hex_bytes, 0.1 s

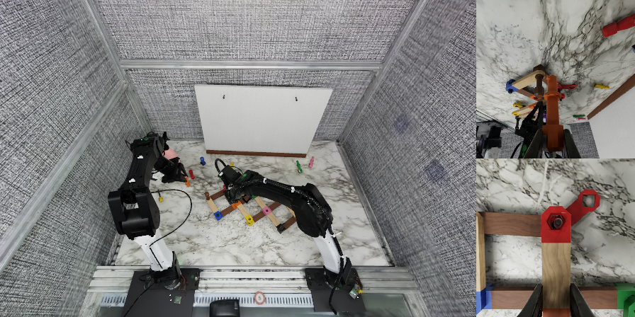R -22 828 452, -19 93 30, 83 0 56, 26. L -230 711 475, 46 88 10, -1 -11 99, 19. Camera 886, 0 77 64, 100 0 0

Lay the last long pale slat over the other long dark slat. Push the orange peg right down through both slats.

800800800800800800D9C800800800800800800EE9
